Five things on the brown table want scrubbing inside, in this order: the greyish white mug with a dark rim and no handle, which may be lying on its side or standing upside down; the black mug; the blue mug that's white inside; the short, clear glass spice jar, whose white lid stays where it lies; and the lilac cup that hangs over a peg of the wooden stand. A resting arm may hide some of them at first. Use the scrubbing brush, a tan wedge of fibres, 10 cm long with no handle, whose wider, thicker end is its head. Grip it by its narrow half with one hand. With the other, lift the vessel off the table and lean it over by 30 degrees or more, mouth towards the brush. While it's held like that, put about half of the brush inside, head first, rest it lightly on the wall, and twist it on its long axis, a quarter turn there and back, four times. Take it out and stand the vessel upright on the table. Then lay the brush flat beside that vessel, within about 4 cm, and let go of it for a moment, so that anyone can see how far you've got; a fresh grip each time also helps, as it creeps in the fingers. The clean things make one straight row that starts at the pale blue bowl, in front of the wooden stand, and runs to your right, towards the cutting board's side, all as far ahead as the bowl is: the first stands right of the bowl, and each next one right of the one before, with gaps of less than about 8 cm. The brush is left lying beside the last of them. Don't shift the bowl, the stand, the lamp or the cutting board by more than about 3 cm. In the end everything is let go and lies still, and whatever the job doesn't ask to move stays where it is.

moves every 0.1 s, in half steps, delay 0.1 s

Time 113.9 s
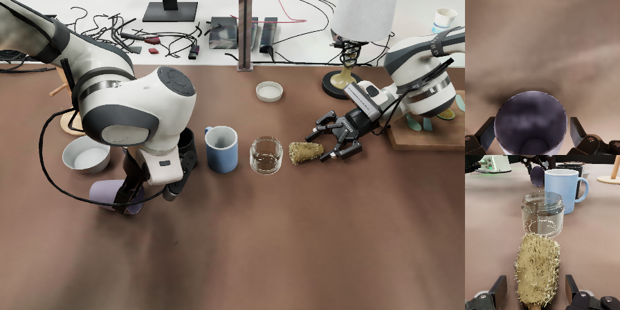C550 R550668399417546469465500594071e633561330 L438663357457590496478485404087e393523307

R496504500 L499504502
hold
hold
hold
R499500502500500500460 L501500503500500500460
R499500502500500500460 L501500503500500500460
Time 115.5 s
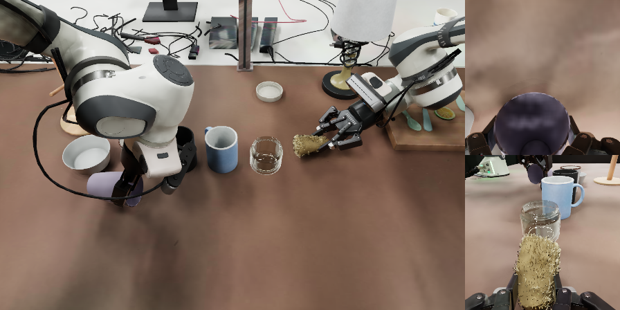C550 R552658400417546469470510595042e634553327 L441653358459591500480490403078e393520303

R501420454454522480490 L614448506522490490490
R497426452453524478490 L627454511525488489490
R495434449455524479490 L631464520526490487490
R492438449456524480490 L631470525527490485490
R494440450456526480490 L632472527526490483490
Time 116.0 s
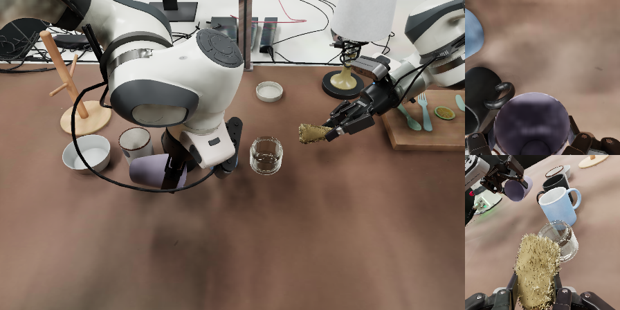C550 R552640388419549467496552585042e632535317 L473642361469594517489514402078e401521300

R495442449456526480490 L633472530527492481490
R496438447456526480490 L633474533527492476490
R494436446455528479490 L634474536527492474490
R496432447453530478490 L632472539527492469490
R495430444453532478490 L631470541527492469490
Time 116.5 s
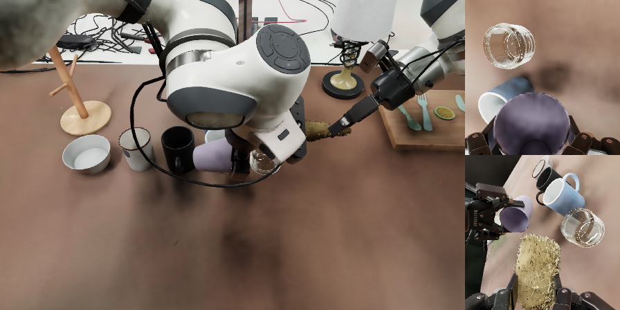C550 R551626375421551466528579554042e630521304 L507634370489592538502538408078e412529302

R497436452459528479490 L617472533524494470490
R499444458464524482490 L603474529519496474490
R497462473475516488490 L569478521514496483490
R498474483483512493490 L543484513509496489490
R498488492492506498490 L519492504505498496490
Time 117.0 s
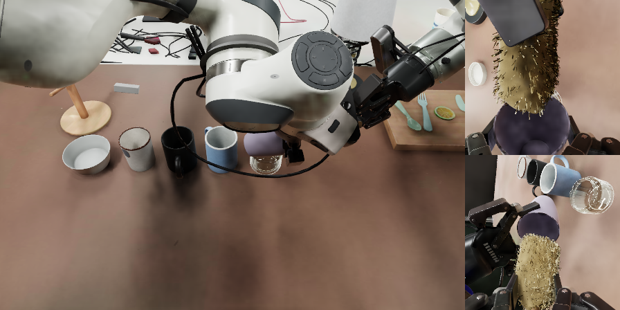C550 R550615367422554467548584524042e629513293 L529629375504586552515551415078e419536302

R499492495 L508494502
R499494497
R499494497
R498494499 L503496499
R498496499 L503496499
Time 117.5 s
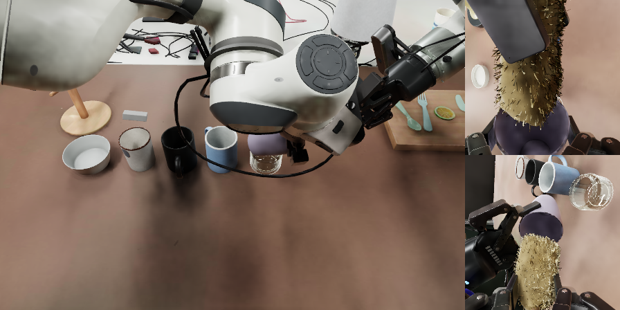C550 R550614367422553467548585522042e628512292 L530629376505585552515551415077e420536301

hold
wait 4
R495504501
R489508503
R472522509
R457534515
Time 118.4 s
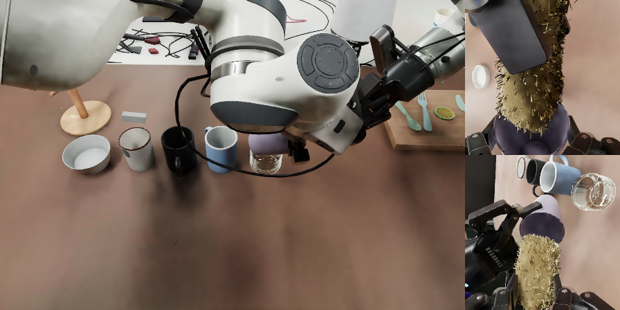C550 R548615367422553467548585522042e627513293 L530629376505585553515551416077e420536301

R446542517
R446540517
R463532516
R476526514
R490516510
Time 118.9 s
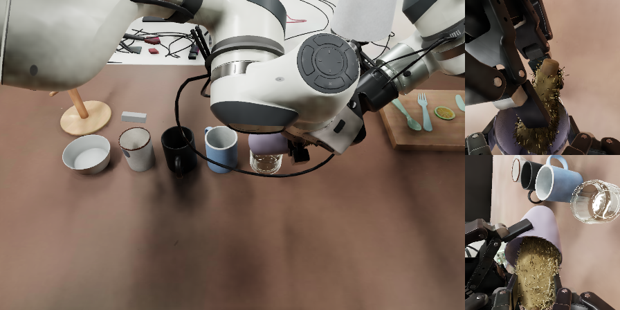C550 R537624370422553467548585522042e624518300 L530629376505585553515551416077e420536301

R491510508
R495506504
R498506503
R501504503
R501504503
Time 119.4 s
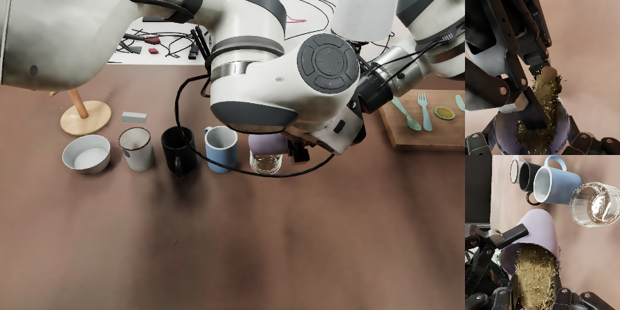C550 R536625370422553467548585522042e625520303 L530629376505585552515551416077e420536301

R501504503
R501504503
R501502503
hold
R498500499477512503490
R498498496456522505490
R496494491426538513490
R495490488406550515490
R493488484399554516490 L498498503
R493486484400552514490
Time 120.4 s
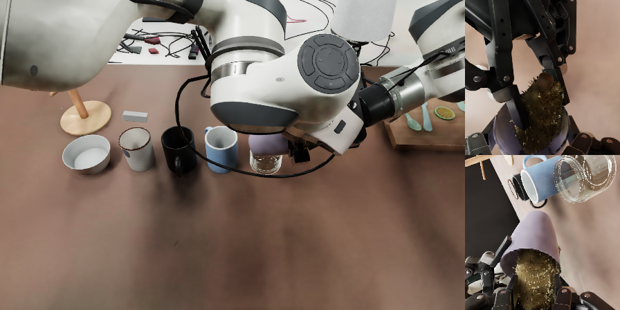C550 R535623370406522474533577446042e628523307 L530629375505585552515551415077e420536301

R488482489400550514490 L500498504
R487482490399552516490 L500498504
R490484490421542512490
R493486489443530507490
R493488489471512502490
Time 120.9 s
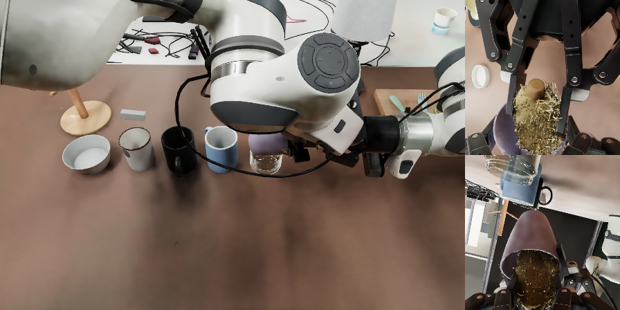C550 R534621370400502505495519402042e631522305 L530628375505585552515551415077e420536301

R494490487492502502490
R494494487 L501504503
R495496488 L501504503
R495496488 L501504503
R495496488 L501504503
R495496488 L501504503
R495496488 L501504503
R495498488522484499490 L501504503
R498502487544474495490 L501504503
R503510488572456491490 L501504503
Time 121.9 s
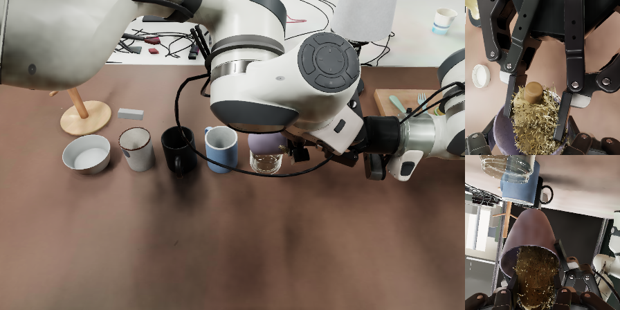C550 R534620370400503501500528404042e630521304 L530628375504585552515551416077e420536301

R505518487593446487490
R505520491600440483490
R505520496598442482490
R507520500598446482490
R511518502601446482490
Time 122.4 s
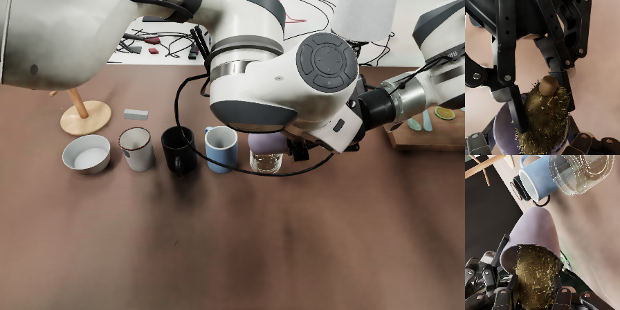C550 R535624370411532468541587473042e627523306 L530629376505585553515551416077e420536301

R510512503580458486490
R506508501557468489490
R504506498504496500490 L500502496
R504500493463520504490 L500502496
R502494489426538513490
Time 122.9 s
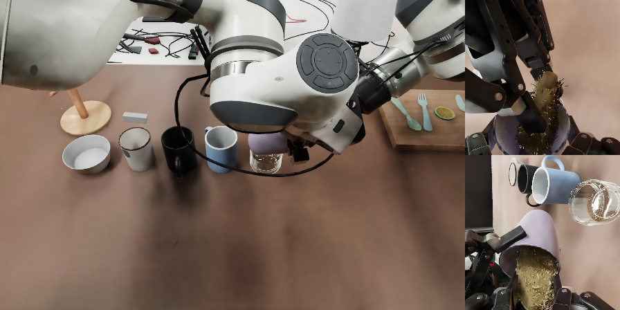C550 R535625370419549466548587510042e625520303 L530629376505585553515552416077e420536301

R498490487404548514490
R494488487399552516490
R489486487400552514490
R488482489400552514490
R487480490400552514490
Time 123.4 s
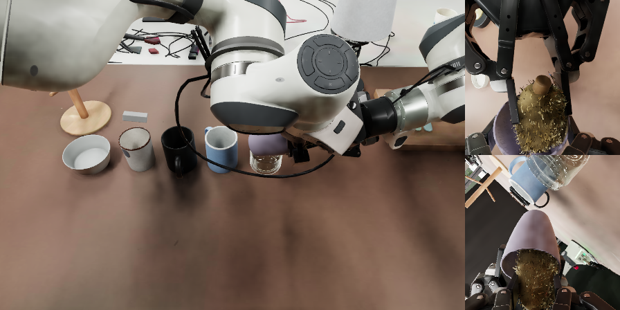C550 R534622370401509486516552416042e629523307 L530629375505585552515551415077e420536301

R492482491422542511490
R492486491443530507490
R493490489493500500490
R496498484536478498490
R502508485572456491490
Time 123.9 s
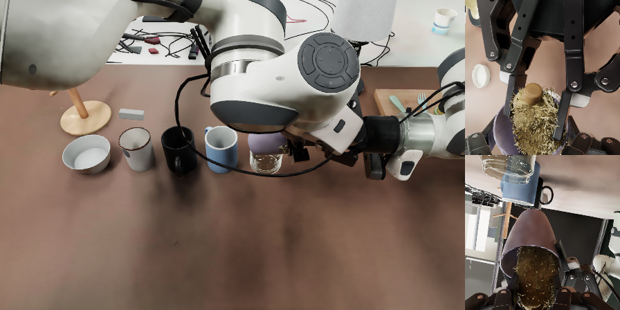C550 R534620370400504501500528404041e630521304 L530628375504585552515551416077e420536301

R505518487593446487490
R505520491600442483490
R506520494598442482490
R507522500600444483490
R510520503601444482490
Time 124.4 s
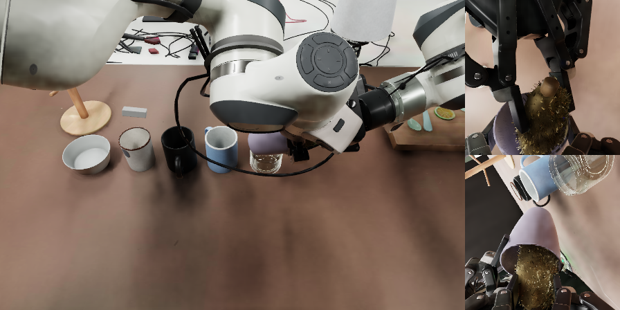C550 R535624370411532468541587473041e627523306 L530629376505585552515551415077e420536301

R510512503578458485490
R508508502557470489490
R506506497505496499490 L500502496
R502502492463520504490 L500502496
R500494488426538513490
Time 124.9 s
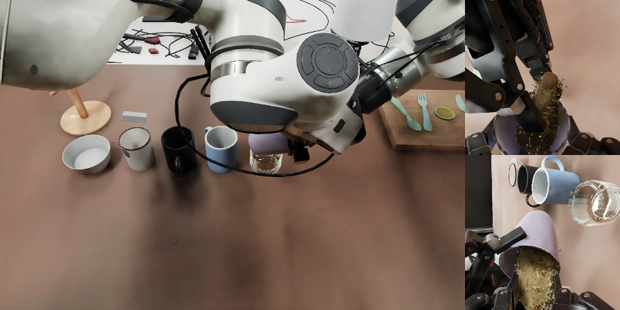C550 R535625370418547466548588505041e625520303 L530629376505585553515552416077e420536301

R498490487406550515490
R495486485399552516490
R490486485399552516490
R488484489399552516490
R489482491399552516490
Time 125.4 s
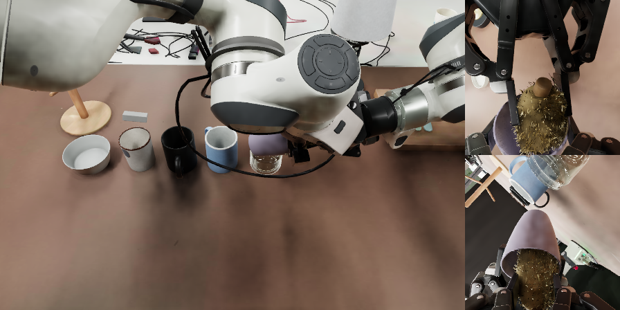C550 R534622370401509487516552416041e629523307 L530629375504585552515551415077e420536301

R492482491421540512490e493474468
R490484490443528507490e486472464
R491492488493500500490
R493498484535480495490
R501508487572456491490
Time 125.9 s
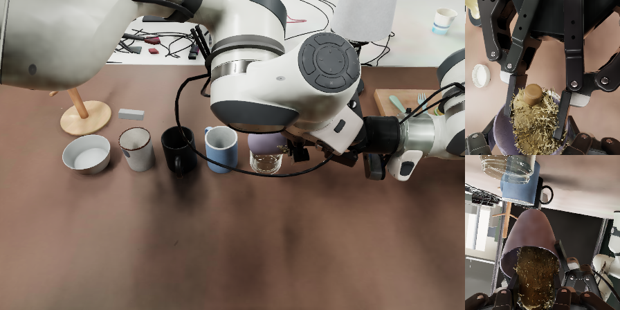C550 R534620370400503504497523403041e629520304 L530628375504585552515551416077e420536301

R505516487593446487490
R508520491600440483490
R506520494600444483490
R507520500600444483490
R509518501601446482490
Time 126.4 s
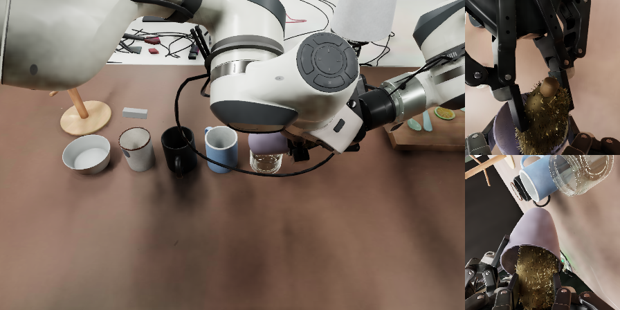C550 R535624370411531468540587473041e626523306 L530629376505585552515551416077e420536301

R510512503578458485490
R506508501557470489490
R505506496505496499490 L498504496
R504502493464518502490 L500502496
R501494487426538513490 L499500497
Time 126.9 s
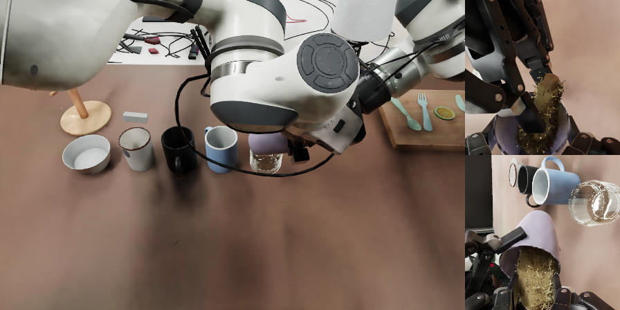C550 R535625370418547466548588505041e624520303 L530629376505585553515551416077e420536301

R498490487404550514490
R494488487398552517490
R490486485399552516490
R488482489400552514490 L498498503
R488480489400552514490
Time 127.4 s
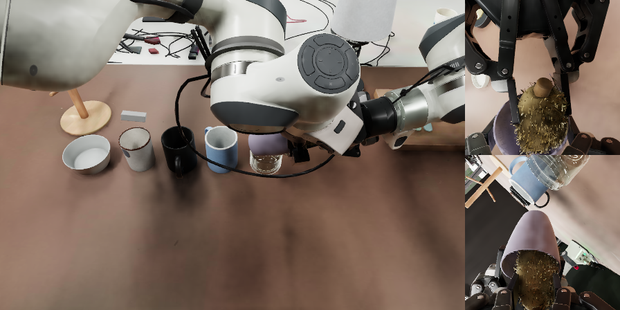C550 R534622370401509487516552416041e628523307 L530629375504585552515551415077e420536301

R490482490421540512490
R492488491444530509490
R493492489493500500490
R495496485535478495490 L502502501
R501506487571456488490 L503502502
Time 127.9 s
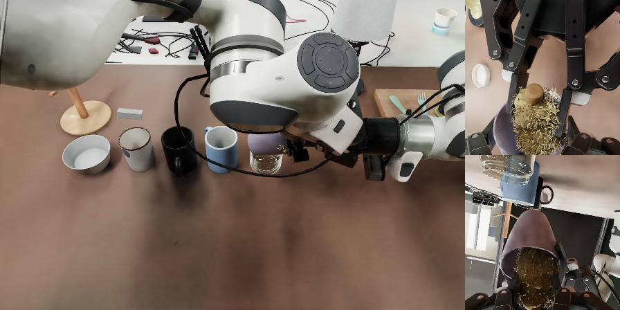C550 R534620370400504501500527404041e628521304 L530628375504585552515551415077e420536301

R505516487593446487490 L502502504
R506522490600442483490 L502502504
R506520494600442483490
R507520500600444483490
R511518502600444483490
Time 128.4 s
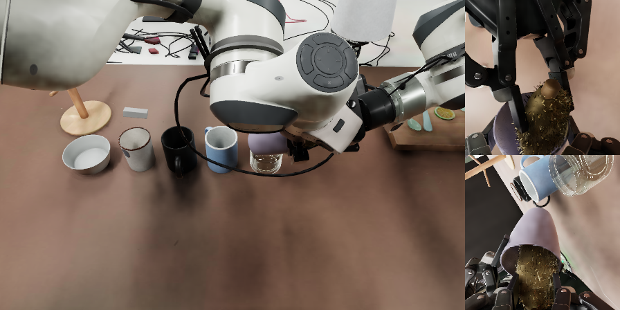C550 R535624370411532468541587473041e626522306 L530629376505585552515551416077e420536301

R510512503578456485490
R506508501558468487490
R507508500528486495490 L500502496
R506506497505498499490 L500502496
R505502496 L500502496
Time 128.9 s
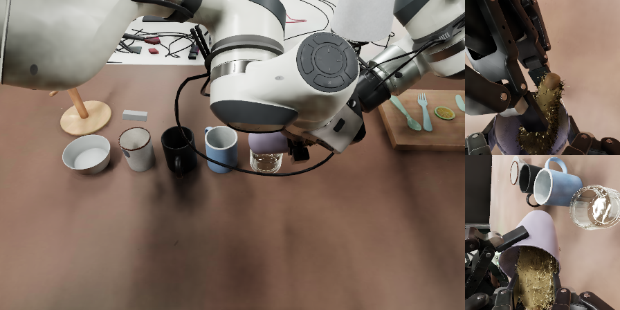C550 R536625371422553467548585522041e622519301 L530628376505585553515552416077e420536301

hold
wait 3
R506496497 L492504502
R512492495 L486508504
R528480491 L468520507
R540470486 L457528510
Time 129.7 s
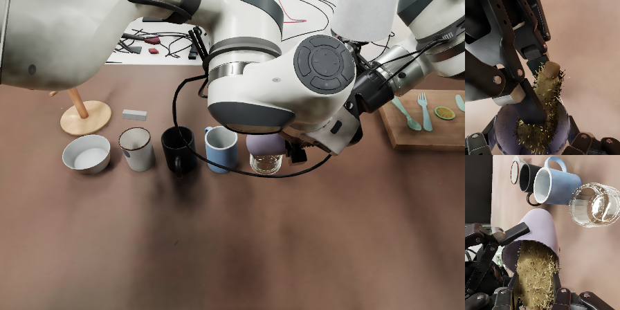C550 R537624370422553467548585522041e623518300 L528630376504585552515551415077e419536302

R555458485502498501490 L478516515501502487490
R557452485503498502490 L512498519500504477490
R576478493515494506490 L555478529499508462490
R591506502525492512490 L579474536497508452490
R606544517536488518490 L593482539493510443490
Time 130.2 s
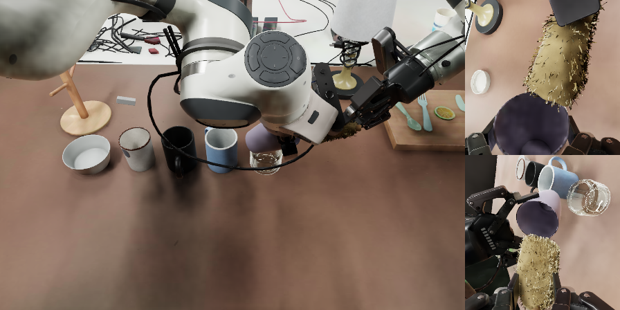C550 R557618369421554469544583533041e629514294 L533628382527582551524545414077e415536306

R607558527545486521490 L588498539488508440490
R590568536550484522490 L576516532482508439490
R573572537551486520490 L564530530481506441490
R550570542555486517490 L541554521481506445490
R537570544557484517490 L530566515482504448490
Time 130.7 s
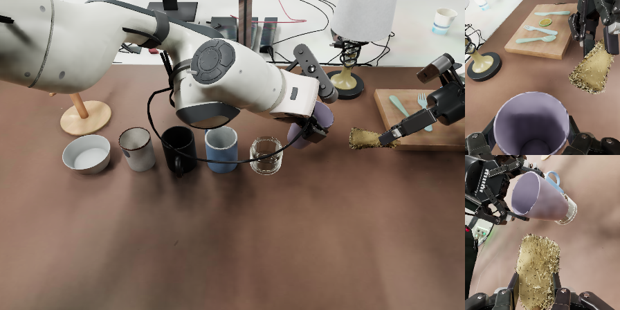C550 R580636377416551482523565573041e636519302 L549632391568563538537515408077e414552318

R516564544558484515490 L516566509484504463490
R504564546558484515490 L507554508491502476490
R481562545560486512490 L505538503495502488490
R468560544560486512490 L506530497499502495490
R462556534549490507490 L506530497
